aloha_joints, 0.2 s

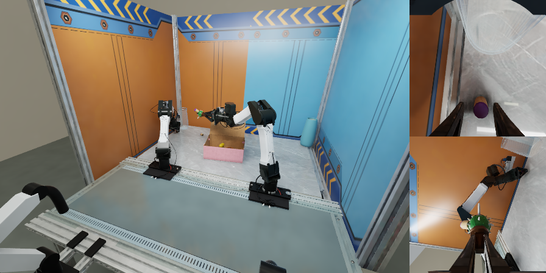R joints 46 107 71 37 -33 77, 311 154 273, 18 98 0, 22 -4 -97, 14. L joints 25 140 114 -35 11 19, 542 522 21, 50 3 -86, 5 -100 0, 45. Camera -828 -270 634, 86 33 -39, 36 -93 0
[0.430, 2.448, 1.989, -0.615, 0.190, 0.332, 0.48, 0.801, 1.876, 1.235, 0.644, -0.580, 1.351, 0.15]

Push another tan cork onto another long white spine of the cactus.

[0.428, 2.450, 1.993, -0.610, 0.184, 0.324, 0.46, 0.801, 1.876, 1.235, 0.644, -0.580, 1.351, 0.00]
